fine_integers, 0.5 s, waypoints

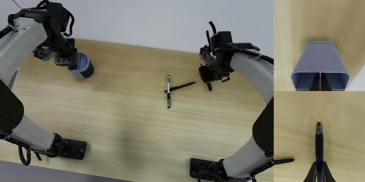R 378 -261 30, 3 -10 -99, 38 -92 11, 12. L 344 313 97, -1 0 -100, 98 18 -1, 2. Camera 100 15 701, 25 4 -97, 14 -99 0
37801,-26126,2992,29772,5962,182,1152,34410,31327,9663,-20010,-24129,174,221

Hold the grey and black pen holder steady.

37446,-26139,1486,29775,5861,-333,0,34432,31327,9679,-19999,-24116,195,0
